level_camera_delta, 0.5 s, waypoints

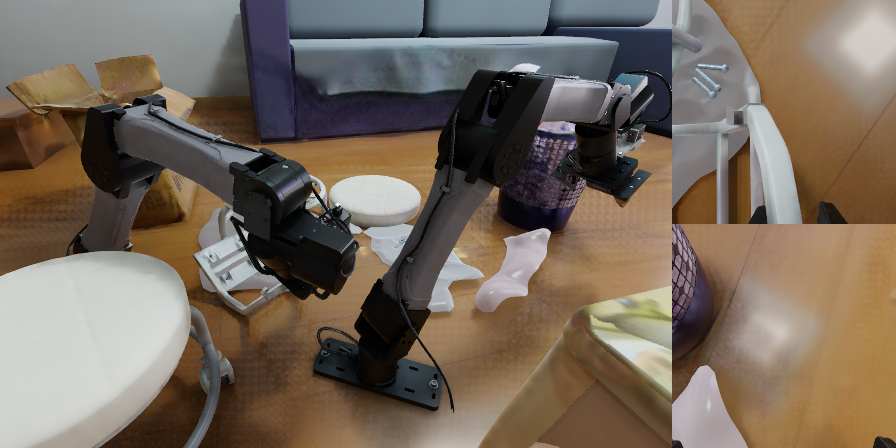R 532 296 639, 53 78 32, 51 1 -86, 92. L -52 375 467, 15 79 59, 73 32 -61, 24. Camera 488, 0 50 86, 100 0 0

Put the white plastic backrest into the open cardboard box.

R500500500500500500501 L504507507499500499499
